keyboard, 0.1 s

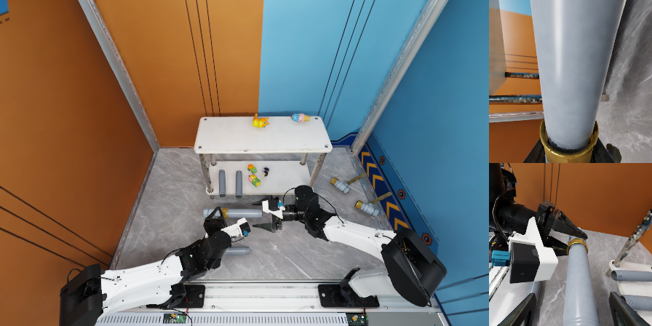R 33 690 345, -98 21 5, 1 -22 98, 74. L -100 715 364, 4 23 97, 14 96 -23, 40. Camera 893, -1 76 65, 100 1 0

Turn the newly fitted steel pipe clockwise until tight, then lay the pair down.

R> i12 q2 l1 L> x40
